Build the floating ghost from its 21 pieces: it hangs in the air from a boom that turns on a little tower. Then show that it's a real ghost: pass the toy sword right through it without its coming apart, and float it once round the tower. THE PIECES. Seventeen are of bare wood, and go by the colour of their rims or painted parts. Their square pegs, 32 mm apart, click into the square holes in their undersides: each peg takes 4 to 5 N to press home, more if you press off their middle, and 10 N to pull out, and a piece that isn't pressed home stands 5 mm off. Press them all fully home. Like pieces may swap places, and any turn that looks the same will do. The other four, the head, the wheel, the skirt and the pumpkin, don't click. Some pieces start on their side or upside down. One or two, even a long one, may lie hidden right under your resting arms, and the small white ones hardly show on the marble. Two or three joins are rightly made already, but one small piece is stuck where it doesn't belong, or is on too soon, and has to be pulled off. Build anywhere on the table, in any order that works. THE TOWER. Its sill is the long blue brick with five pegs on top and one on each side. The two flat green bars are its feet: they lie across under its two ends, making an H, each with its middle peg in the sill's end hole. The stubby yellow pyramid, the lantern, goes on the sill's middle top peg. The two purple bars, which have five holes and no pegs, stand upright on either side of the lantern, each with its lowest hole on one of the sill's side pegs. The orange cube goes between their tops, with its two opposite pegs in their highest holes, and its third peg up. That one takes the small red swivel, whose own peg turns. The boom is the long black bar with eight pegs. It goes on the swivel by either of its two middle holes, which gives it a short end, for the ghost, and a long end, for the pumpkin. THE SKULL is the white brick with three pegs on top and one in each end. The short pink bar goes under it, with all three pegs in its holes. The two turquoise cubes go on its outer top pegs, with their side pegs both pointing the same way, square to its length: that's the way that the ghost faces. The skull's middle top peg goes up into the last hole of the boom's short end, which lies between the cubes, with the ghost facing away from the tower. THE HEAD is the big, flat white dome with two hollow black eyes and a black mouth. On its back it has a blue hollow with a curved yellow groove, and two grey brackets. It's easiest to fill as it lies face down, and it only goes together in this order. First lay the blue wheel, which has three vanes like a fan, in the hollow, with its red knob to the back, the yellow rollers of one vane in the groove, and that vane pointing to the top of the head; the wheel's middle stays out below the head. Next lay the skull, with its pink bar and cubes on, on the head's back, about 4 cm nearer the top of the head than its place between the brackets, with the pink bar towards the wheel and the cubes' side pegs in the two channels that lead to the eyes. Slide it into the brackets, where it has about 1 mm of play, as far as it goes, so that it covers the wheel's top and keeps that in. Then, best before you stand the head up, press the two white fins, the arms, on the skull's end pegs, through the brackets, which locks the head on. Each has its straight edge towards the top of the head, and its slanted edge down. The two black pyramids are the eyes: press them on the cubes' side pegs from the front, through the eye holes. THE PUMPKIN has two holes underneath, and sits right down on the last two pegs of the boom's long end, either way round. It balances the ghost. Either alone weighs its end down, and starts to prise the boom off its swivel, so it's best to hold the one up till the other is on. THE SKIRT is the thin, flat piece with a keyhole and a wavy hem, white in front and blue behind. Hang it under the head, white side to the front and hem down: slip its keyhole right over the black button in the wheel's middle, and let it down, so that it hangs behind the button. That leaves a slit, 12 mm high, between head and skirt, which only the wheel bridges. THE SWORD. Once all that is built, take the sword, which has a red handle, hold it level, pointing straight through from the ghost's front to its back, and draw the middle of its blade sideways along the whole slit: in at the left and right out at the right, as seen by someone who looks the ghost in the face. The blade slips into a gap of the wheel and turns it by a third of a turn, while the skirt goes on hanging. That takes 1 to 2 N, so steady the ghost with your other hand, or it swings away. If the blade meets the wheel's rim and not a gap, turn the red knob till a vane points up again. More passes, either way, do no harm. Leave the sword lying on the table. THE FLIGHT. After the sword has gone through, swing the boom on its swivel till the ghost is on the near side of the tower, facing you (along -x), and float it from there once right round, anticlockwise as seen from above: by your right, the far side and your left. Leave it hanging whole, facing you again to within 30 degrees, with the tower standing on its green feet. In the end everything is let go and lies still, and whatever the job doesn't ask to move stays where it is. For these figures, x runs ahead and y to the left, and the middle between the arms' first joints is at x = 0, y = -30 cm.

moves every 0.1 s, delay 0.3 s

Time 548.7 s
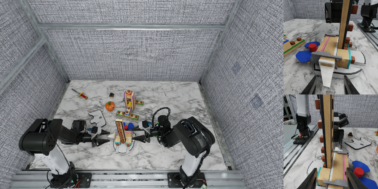C550 R488692334401510492492499600048 L453707336597520511511501401044

R509503498
R511502499
R511503499
R508504499
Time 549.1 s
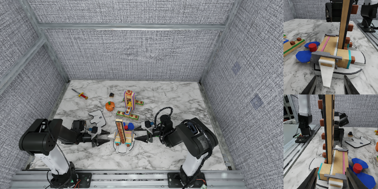C550 R491692334401510492492499600048 L453707336597520511511501401044

R504504498
R502505498
R502504498
R502504499
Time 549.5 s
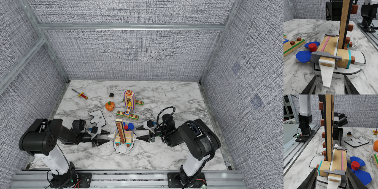C550 R493691334401510492492498600048 L453707336597520511511501401044

R502504499
R502504499
R502503499
R502503499
R502503499
R502503499
R502504499
R501503500
